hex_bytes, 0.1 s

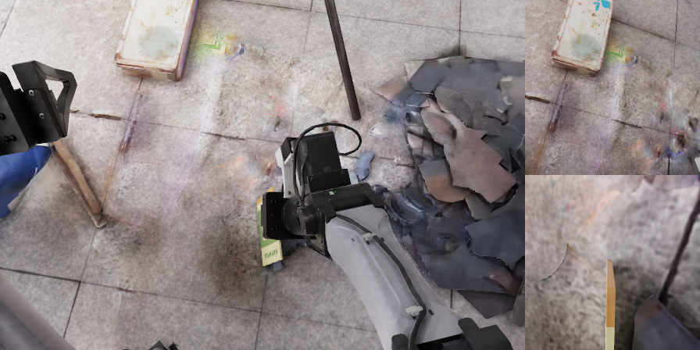R 20 751 211, -38 90 21, 92 37 11, 3. L -229 416 246, 19 64 74, 95 -30 2, 84. Camera 809, 0 94 35, 100 0 0

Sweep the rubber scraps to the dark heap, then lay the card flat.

81A8967DC81E7B0734FFF800800800800800800164
